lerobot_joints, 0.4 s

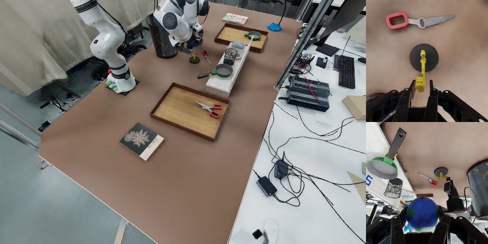R joints 12 -16 9 -144 68 127 67, 404 -210 296, 1 76 -64, -100 0 -2, 64. L joints -63 25 -2 -112 1 138 -103, 268 -29 96, 0 -1 -100, 62 -78 1, 31. Camera 839 -1129 866, -29 49 -82, 87 49 -1
{"right_j1.pos": 11.9, "right_j2.pos": -15.7, "right_j3.pos": 9.4, "right_j4.pos": -144.2, "right_j5.pos": 67.5, "right_j6.pos": 127.3, "right_j7.pos": 66.8, "right_grip.pos": 73, "left_j1.pos": -63.4, "left_j2.pos": 25.5, "left_j3.pos": -1.7, "left_j4.pos": -112.5, "left_j5.pos": 0.6, "left_j6.pos": 138.0, "left_j7.pos": -103.4, "left_grip.pos": 36}

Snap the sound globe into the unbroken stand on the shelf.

{"right_j1.pos": 11.9, "right_j2.pos": -15.7, "right_j3.pos": 9.4, "right_j4.pos": -144.2, "right_j5.pos": 67.5, "right_j6.pos": 127.3, "right_j7.pos": 66.8, "right_grip.pos": 27, "left_j1.pos": -63.0, "left_j2.pos": 25.6, "left_j3.pos": -2.0, "left_j4.pos": -112.2, "left_j5.pos": 0.6, "left_j6.pos": 137.4, "left_j7.pos": -103.3, "left_grip.pos": 0}
